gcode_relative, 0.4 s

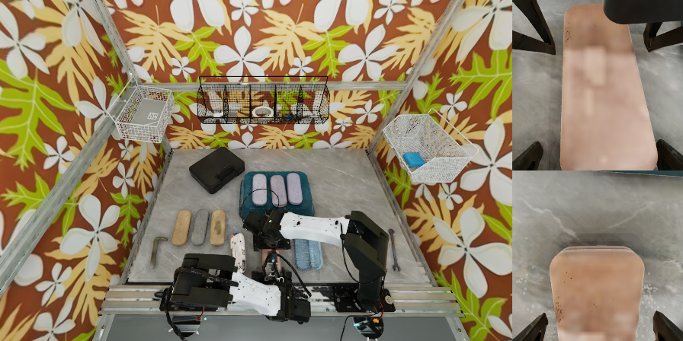R 184 14 39, 15 0 -99, 6 -100 1, 88. L 92 18 25, 74 0 -67, -1 -100 -1, 91. Camera -117 63 864, 64 1 -77, 0 -100 -1

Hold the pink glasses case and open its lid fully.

T1 G91 G1 X2.6 Y1.2 Z-0.5 A0.0 B0.1 C0.1 S89.5
T2 G91 G1 X0.8 Y-0.1 Z-11.2 A-0.1 B-0.3 C0.3 S91.7
